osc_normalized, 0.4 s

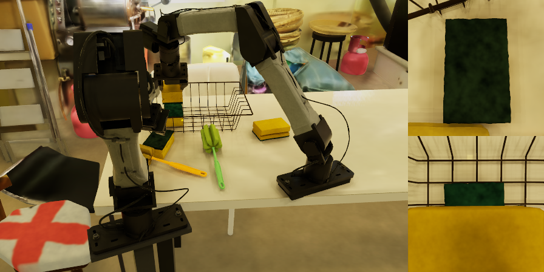R 438 16 124, 39 -13 -91, -29 -96 1, 54. L 258 140 104, 43 -31 -85, -59 -81 0, 86. Camera -505 286 557, 79 -32 -53, -37 -93 0

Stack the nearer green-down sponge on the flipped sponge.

[0.033, -0.013, -0.023, 0.000, 0.000, 0.000, 0.10, 0.000, 0.000, 0.000, 0.000, 0.000, 0.000, -0.90]
